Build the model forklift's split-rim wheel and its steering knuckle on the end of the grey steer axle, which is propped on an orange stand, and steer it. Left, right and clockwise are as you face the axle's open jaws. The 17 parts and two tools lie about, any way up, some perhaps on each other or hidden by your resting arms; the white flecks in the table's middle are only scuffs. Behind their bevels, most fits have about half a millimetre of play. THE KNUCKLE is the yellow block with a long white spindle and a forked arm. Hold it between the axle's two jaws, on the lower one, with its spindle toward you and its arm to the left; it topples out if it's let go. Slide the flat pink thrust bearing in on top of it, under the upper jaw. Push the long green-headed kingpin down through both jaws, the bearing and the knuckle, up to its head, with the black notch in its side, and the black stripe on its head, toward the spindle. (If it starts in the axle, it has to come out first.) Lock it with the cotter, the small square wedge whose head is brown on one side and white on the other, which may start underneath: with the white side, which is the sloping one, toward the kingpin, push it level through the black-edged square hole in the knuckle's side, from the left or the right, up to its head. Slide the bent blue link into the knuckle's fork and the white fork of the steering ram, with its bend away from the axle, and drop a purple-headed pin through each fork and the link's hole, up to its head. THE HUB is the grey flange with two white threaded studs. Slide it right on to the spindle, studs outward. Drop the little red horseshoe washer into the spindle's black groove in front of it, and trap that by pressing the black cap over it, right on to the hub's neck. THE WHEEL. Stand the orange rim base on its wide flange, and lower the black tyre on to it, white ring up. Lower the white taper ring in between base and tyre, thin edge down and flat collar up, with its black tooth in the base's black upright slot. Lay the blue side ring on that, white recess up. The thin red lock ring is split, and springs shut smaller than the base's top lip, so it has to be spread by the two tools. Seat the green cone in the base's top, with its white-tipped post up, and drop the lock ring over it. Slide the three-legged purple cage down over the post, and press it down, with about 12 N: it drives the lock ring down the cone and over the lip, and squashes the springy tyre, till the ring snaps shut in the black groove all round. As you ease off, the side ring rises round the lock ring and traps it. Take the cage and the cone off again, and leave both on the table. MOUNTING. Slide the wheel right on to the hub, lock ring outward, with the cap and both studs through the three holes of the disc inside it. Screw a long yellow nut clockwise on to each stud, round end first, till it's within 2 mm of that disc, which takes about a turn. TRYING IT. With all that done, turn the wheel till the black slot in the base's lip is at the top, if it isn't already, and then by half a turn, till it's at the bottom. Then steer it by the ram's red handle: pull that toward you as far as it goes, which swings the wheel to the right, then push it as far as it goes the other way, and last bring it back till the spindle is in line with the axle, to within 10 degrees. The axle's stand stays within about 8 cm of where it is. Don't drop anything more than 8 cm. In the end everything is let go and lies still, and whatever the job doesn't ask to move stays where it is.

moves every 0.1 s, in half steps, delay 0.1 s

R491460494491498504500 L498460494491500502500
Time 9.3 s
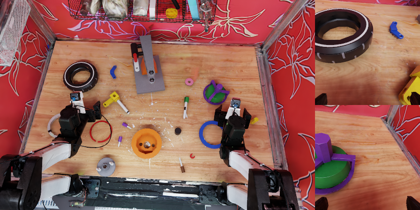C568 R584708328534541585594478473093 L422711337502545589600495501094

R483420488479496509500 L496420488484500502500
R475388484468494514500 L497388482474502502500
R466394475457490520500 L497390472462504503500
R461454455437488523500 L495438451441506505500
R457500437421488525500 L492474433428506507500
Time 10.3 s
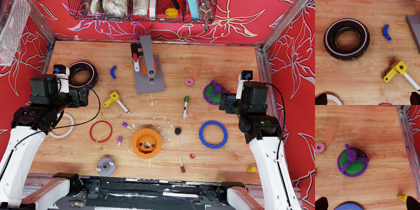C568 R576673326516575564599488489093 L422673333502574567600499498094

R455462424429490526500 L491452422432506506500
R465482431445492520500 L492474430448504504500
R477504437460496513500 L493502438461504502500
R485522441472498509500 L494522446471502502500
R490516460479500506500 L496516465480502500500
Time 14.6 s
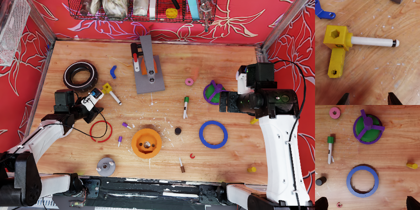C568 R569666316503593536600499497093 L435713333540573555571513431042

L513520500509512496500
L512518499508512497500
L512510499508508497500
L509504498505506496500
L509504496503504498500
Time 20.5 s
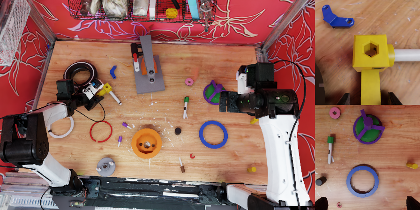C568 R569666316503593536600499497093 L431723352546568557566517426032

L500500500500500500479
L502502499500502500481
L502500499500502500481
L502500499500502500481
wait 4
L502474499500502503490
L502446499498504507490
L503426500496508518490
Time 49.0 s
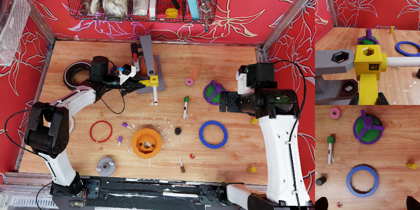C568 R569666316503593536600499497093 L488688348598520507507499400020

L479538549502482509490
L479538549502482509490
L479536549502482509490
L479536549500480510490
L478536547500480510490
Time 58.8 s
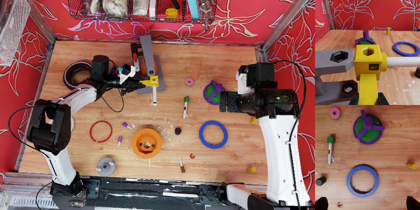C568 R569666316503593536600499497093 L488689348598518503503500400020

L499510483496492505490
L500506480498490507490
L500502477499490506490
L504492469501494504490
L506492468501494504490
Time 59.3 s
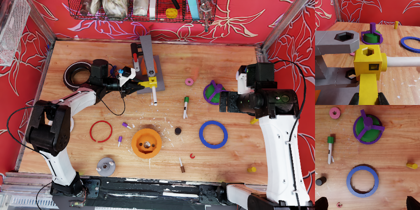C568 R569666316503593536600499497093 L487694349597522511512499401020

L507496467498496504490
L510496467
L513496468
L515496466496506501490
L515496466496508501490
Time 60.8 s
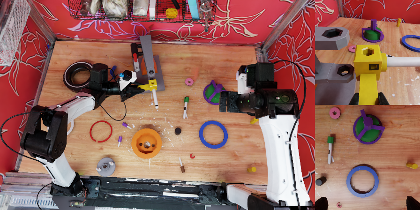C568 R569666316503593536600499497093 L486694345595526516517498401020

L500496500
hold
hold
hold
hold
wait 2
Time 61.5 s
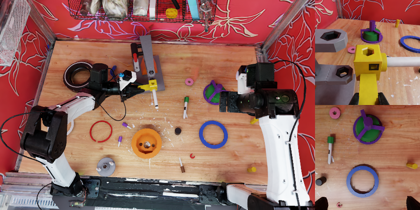C568 R569666316503593536600499497093 L487694345596525515516498401020

hold
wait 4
L498500507
L497500512
L495500516
L496500521
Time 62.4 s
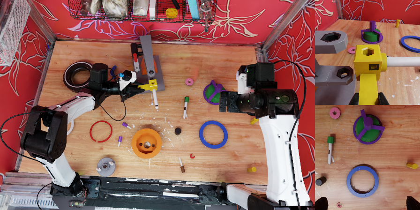C568 R569666316503593536600499497093 L487693345596525515516500401020

L495500526
L494508525
L495516519493500500490
L494526512491500502490
L494530512490500503490
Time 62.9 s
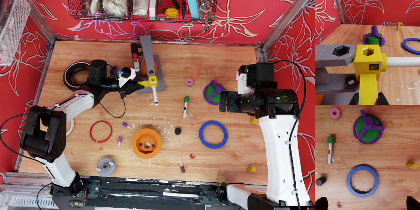C568 R569666316503593536600499497093 L487689347596523516515504401020

L494530512490500503490
L494528512490498503490
L496526511491498502490
L493518510494496502490
L496508508
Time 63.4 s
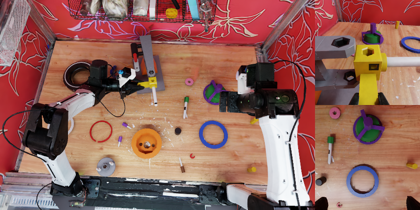C568 R569666316503593536600499497093 L486693348596524514514500401020

hold
L503496500
hold
hold
hold
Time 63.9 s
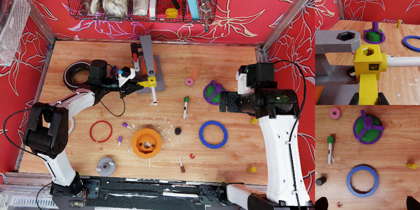C568 R569666316503593536600499497093 L486693349596525515515500401020

hold
L503498498
hold
L500498507
L498498514
L497498520
L497502520
L495510514
L494512512
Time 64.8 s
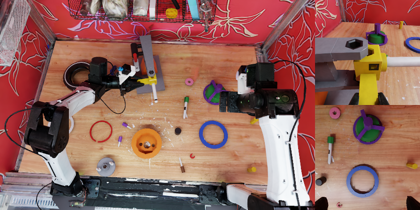C568 R569666316503593536600499497093 L486692351596524515515501401020

L491512514
L492510513
L491512512
L493514508
L494514505
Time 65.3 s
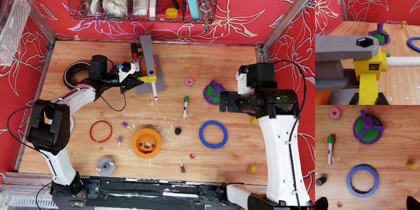C568 R569666316503593536600499497093 L486692354596524516516500401020

L494512502
L496510501
L496506501
L497506500
L498504497
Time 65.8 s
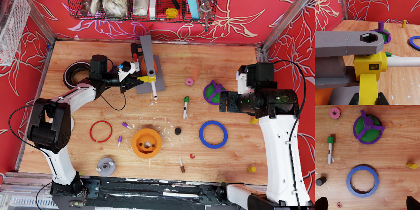C568 R569666316503593536600499497093 L485693355596525516516500401020

hold
hold
hold
hold
hold
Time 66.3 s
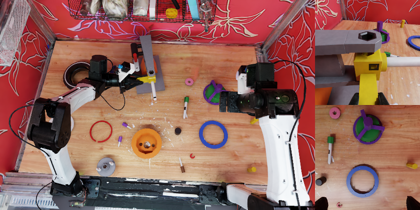C568 R569666316503593536600499497093 L485694354596524514515500401020

hold
R487520520504500499500
R476540538509498498500
R464558555513498500500
R473542548513500500500
R475536559518504501500
R474540568520504500500
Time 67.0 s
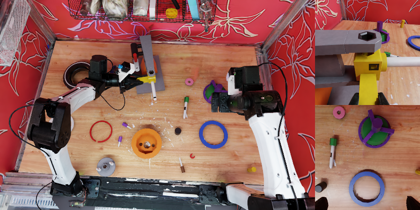C568 R564674320501593538600499500093 L485694354596524514515500401020

R466558574520504500500
R475546559514504499500
R476542564517504499471
R475540569523504500471
R468554574523504500484
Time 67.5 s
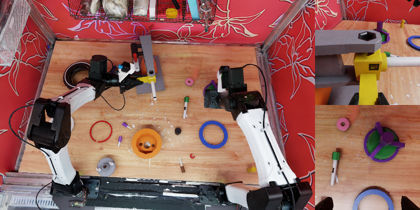C568 R559684329502589545600498500073 L485694354596524514515500401020

R475546559516504501500
R474542562518504501500
R471540567521504501500
R464552572523502500500
R474544558517502499500
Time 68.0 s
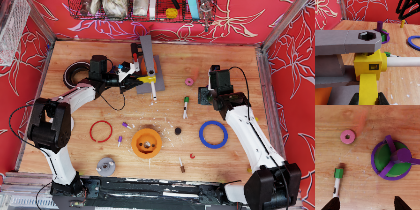C568 R554693339501585552600498500065 L485694354596524514515500401020

R475544559517504499500
R473540563521504501500
R464552572523504500500
R473544553516502501500
R474540552517502502500
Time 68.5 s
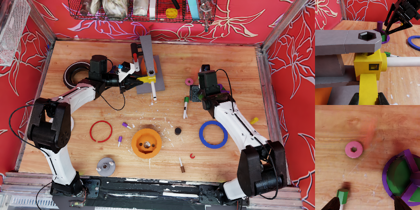C568 R548704348502581558600498501065 L485694354596524514515500401020

R477530553520504503500
R474536555518504501500
R477540545516502501500
R481534537513502500500
R485522534513504500500
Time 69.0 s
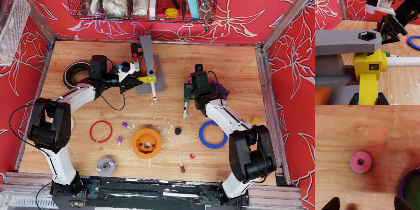C568 R544712356501577564600498501065 L485694354596524514515500401020

R486518531513504500500
R486518528510504500500
R488516524508502501500
R488514524508502501500
R489512526508502501500
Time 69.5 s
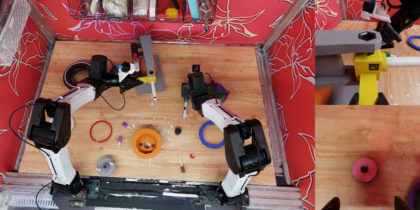C568 R542715359501575566600498501065 L485694354596524514515500401020

R488512524508502501500
R489508521508502501500
R492500519508502501500
R493496518508504501500
R494498515506504501500
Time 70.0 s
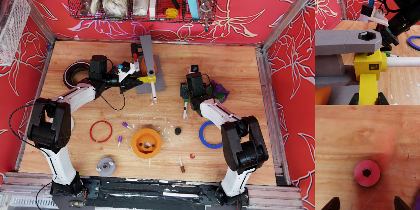C568 R541717361501574568600498501065 L485694354596524514515500401020

R495500514
R494500512
R496500511
R497496510
R498496507
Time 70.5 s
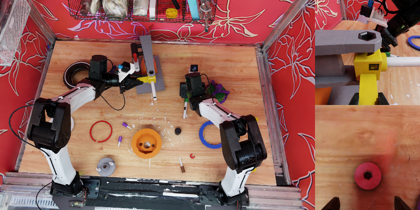C568 R540718362502573569600498500065 L485694354596524514515500401020

R498496504
hold
hold
hold
R499482498500512500500
R496460501500526500500
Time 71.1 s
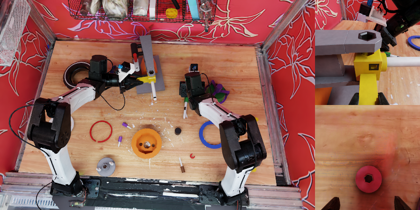C568 R540717363502572570600498498065 L485694354596524514515500401020

R496458501498536501500
R499470496497544500500
R510504487494546499500
R518536481490544497500
R521544479489534496500
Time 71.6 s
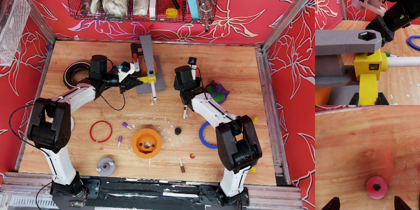C568 R536709366514569571598501479065 L485694354596524514515500401020

R522538483489526496500
R519522488495520496500
R514516492498516497500
R511520492498514497500
R508524491495514496500
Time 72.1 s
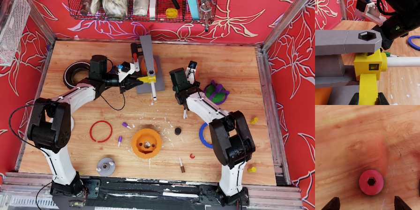C568 R537714364524571567594500466065 L485694354596524514515500401020

R510520493495512496500
R510514493495508496500
R510508490496506495500
R510506490496504495500
R510506490496504495500
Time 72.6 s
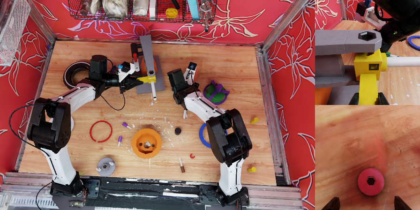C568 R537717364527571565592500462065 L485694354596524514515500401020

R508506491495502496500
R508506491495502496500
R505504494
R505502496
hold
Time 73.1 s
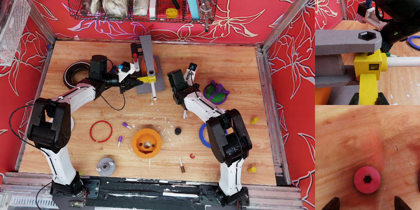C568 R538717363529572564592498461065 L485694354596524514515500401020

hold
hold
hold
R507510512
R510520520501498502500
R513524523
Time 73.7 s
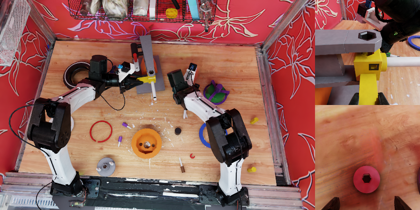C568 R538718363529572563592498461065 L485694354596524514515500401020

R511522524501496502500
R507516525503494500500
R501510524504492502500
R497508522502492503500
R499508521502492503500
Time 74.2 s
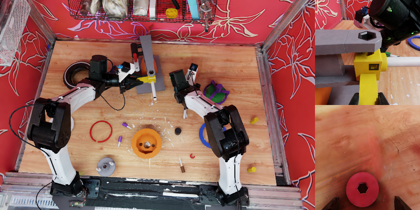C568 R541722366530572563592496460065 L485694354596524514515500401020

R500508523502494503500
R499510521502494503500
R498506517502494503500
R497502512502494503500
R494498509502494503500
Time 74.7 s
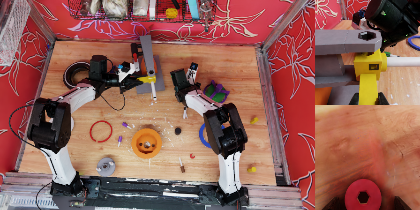C568 R541724368530572563592496461065 L485694354596524514515500401020

R496500508502496503500
R496500508501496504500
R496500505
R498500504
hold
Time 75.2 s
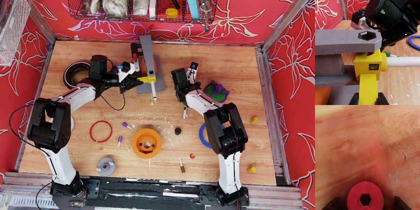C568 R541724369528572564593498462065 L485694354596524514515500401020

hold
R498500501500500500460
R500500500502500499460
R500502500500500500460
R502502499500500500461
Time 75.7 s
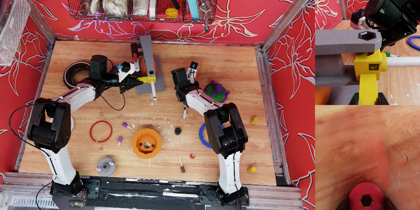C568 R541724370527572565593499463041 L485694354596524514515500401020

R500502497499500498461
R500502497499500498461
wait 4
R495470494500498500490
R489438488
R473404475500490500490
R459372463503484500490
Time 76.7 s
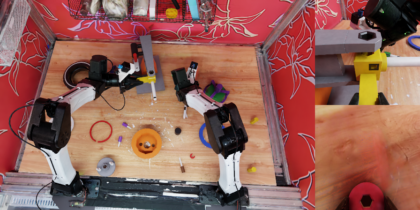C568 R541724369527573563593497463041 L485694354596524514515500401020

R434348450507476502490
R418346442508472504490
R410366431502468503490
R406384426498464501490
R416406433498466501490
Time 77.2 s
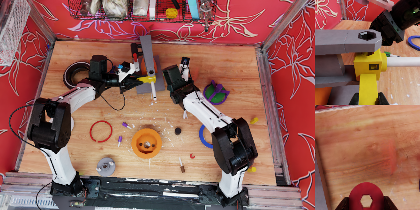C568 R527701360517571568598498478041 L485694354596524514515500401020

R424416440498470501490
R430422448500472503490
R455438464501480502490
R452440466502480503490
R451444469504480505490
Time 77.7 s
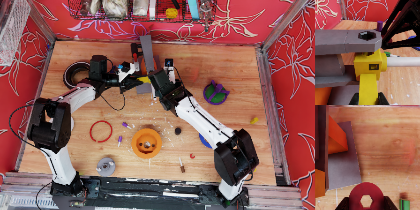C568 R512693351505573569600496496041 L485694354596524514515500401020

R445440471505478506490
R447442473505480506490
R456448478505482506490
R464454485505486506490
R468462487503488508490
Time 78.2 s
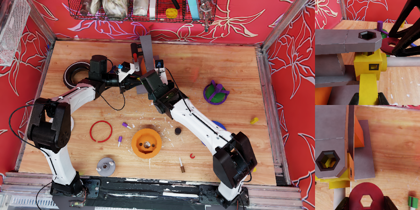C568 R504689348499573569600495507041 L485694354596524515515500401020

R465464487503488508490
R462468486503486508490
R469474489502488506490
R473478491501490504490
R474478492501490504490
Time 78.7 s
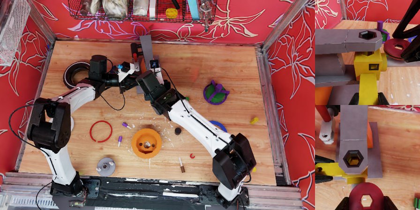C568 R499687347494572569599497512041 L485694354596524515515500401020

R478482494502492503490
R485490494500494503490
R489492496
R491492494
R492492496
R492492496
R492492496
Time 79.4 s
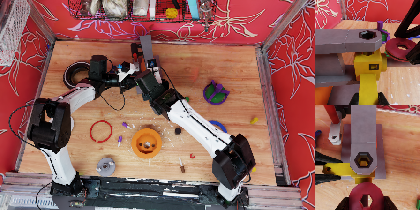C568 R497685347491572569599497515041 L485694354596524515515500401020

R495492496
R496496498
hold
hold
R500496500
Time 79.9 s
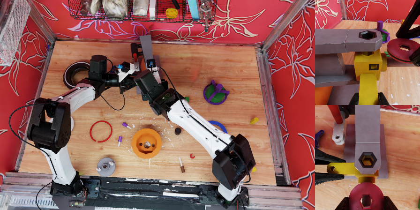C568 R496685346490572569599498516041 L485694354596524515515500401020

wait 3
R504496505
R506496511503500500490
R507496512
R506498511
R502498509
R502498509
R502498509
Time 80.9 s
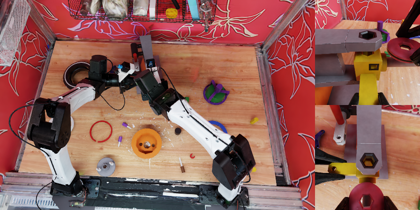C568 R496684346490572569598498517041 L485694354596524515515500401020

R502498509
R502498509
R503498508
R501498504
hold
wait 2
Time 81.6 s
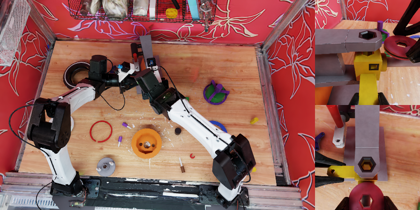C568 R496684347489571570599498517041 L485694354596524515515500401020

R498502507500500500508
R498502514
R496502521
R498506524
R497504530
R498504537
